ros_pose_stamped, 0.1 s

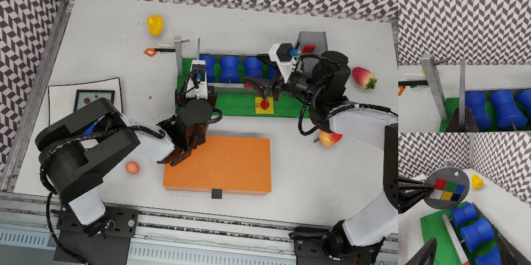R 407 -61 155, 40 89 -20, 91 -41 1, 70. L 381 86 153, 99 6 -10, 5 -100 -5, 5. Camera -11 50 799, 33 2 -94, 10 -99 1
right_pose: {position: {x: 0.4073, y: -0.0609, z: 0.1547}, orientation: {x: -0.650, y: -0.422, z: -0.533, w: 0.341}}
right_gripper: {position: 0.0700}
left_pose: {position: {x: 0.3811, y: 0.0864, z: 0.1530}, orientation: {x: -0.742, y: -0.004, z: -0.669, w: 0.036}}
left_gripper: {position: 0.0051}

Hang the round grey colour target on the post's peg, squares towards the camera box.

right_pose: {position: {x: 0.4073, y: -0.0609, z: 0.1547}, orientation: {x: -0.649, y: -0.422, z: -0.532, w: 0.342}}
right_gripper: {position: 0.0705}
left_pose: {position: {x: 0.3821, y: 0.0902, z: 0.1624}, orientation: {x: -0.729, y: -0.025, z: -0.684, w: 0.025}}
left_gripper: {position: 0.0000}
